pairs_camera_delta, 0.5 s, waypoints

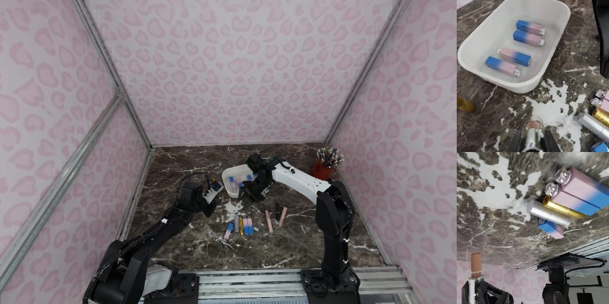R 60 224 810, -54 75 38, 50 65 -57, 39. L -47 213 840, 63 -1 77, 63 60 -50, 20. Camera 893, -1 -66 -75

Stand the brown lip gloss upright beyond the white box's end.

R: position x=+1 y=+4 z=-2 rotation rx=-0.5 ry=-0.6 rz=-0.7 grip=+1 | L: position x=-80 y=-62 z=+96 rotation rx=-16.8 ry=-17.5 rz=+5.8 grip=-6
